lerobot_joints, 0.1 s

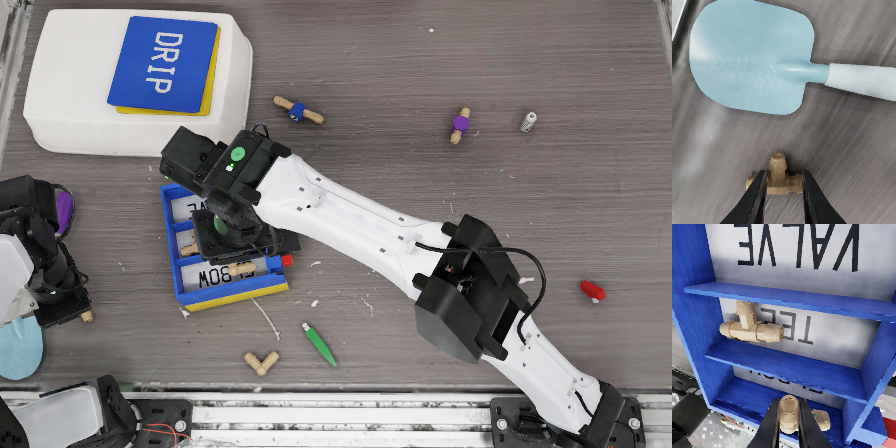R joints 60 137 128 -72 -15 43, 216 147 90, -13 27 -95, 28 -92 -29, 14. L joints 16 77 38 -53 -14 -103, 164 392 33, -10 23 -97, 88 48 3, 29. Camera -8 -7 851, 33 1 -94, 0 -100 -2
{"right_j1.pos": 59.7, "right_j2.pos": 136.5, "right_j3.pos": 127.6, "right_j4.pos": -72.1, "right_j5.pos": -14.8, "right_j6.pos": 43.0, "right_grip.pos": 15, "left_j1.pos": 15.7, "left_j2.pos": 77.0, "left_j3.pos": 38.5, "left_j4.pos": -53.0, "left_j5.pos": -14.2, "left_j6.pos": -103.2, "left_grip.pos": 31}

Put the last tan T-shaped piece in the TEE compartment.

{"right_j1.pos": 60.1, "right_j2.pos": 136.0, "right_j3.pos": 122.9, "right_j4.pos": -68.5, "right_j5.pos": -13.8, "right_j6.pos": 43.4, "right_grip.pos": 0, "left_j1.pos": 16.6, "left_j2.pos": 78.2, "left_j3.pos": 35.8, "left_j4.pos": -49.4, "left_j5.pos": -14.1, "left_j6.pos": -101.8, "left_grip.pos": 31}
